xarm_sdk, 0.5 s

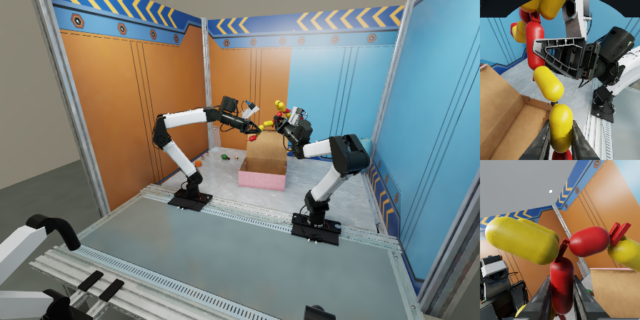R 251 -60 393, 59 69 42, 80 -41 -44, 25. L 176 14 344, 30 -89 -35, -93 -36 11, 25. Camera -828 -270 634, 86 33 -39, 36 -93 0
right.set_servo_cartesian([251.1, -59.6, 392.8, -46.6, -52.6, -77.4])
right.set_gripper_position(231)
left.set_servo_cartesian([176.2, 13.7, 343.8, 162.2, -68.7, -52.1])
left.set_gripper_position(228)

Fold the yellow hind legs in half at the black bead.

right.set_servo_cartesian([251.4, -61.2, 394.8, -62.6, -23.4, -51.7])
right.set_gripper_position(0)
left.set_servo_cartesian([173.2, -2.7, 383.6, 249.9, -76.5, -141.7])
left.set_gripper_position(111)
